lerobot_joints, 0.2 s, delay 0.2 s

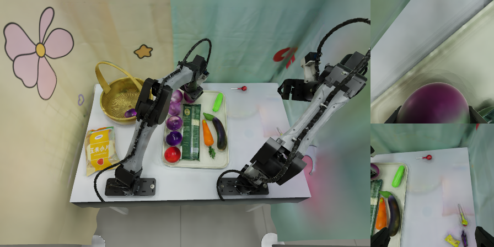R joints -44 77 98 -84 -29 -35, 251 -358 332, 61 7 -79, 0 -100 -9, 93. L joints -30 136 114 -53 -3 14, 455 -26 41, 25 -8 -97, -68 -72 -12, 65. Camera -199 30 902, 49 -2 -87, -1 -100 2
{"right_j1.pos": -43.9, "right_j2.pos": 77.4, "right_j3.pos": 97.7, "right_j4.pos": -83.9, "right_j5.pos": -28.5, "right_j6.pos": -34.9, "right_grip.pos": 100, "left_j1.pos": -30.4, "left_j2.pos": 136.5, "left_j3.pos": 113.8, "left_j4.pos": -52.8, "left_j5.pos": -3.4, "left_j6.pos": 14.1, "left_grip.pos": 70}

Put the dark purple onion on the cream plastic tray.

{"right_j1.pos": -43.9, "right_j2.pos": 77.4, "right_j3.pos": 97.7, "right_j4.pos": -83.9, "right_j5.pos": -28.5, "right_j6.pos": -34.9, "right_grip.pos": 100, "left_j1.pos": -30.5, "left_j2.pos": 133.5, "left_j3.pos": 116.3, "left_j4.pos": -56.0, "left_j5.pos": -3.1, "left_j6.pos": 14.1, "left_grip.pos": 86}
